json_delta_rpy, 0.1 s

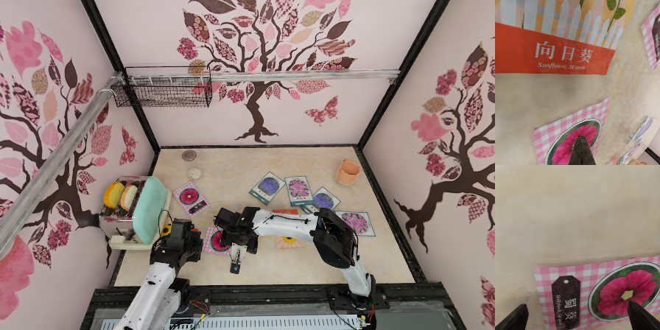R 176 115 37, 3 19 -98, 15 97 19, 89. L 195 258 47, 52 -18 -83, 84 -8 54, 0. Camera -129 73 881, 65 -1 -76, -2 -100 -1

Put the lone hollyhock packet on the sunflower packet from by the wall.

{"left": {"position": {"x": 0.0, "y": 0.0, "z": -2.8}}}
